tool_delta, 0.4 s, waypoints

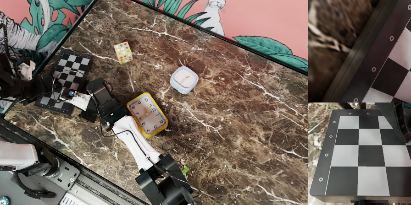R -281 728 242, -85 49 21, 25 1 97, 0. L -386 719 297, 27 91 31, 89 -36 28, 95. Camera 753, 0 94 33, 100 0 0

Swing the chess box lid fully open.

R500500500500500500500 L493507502500500500501
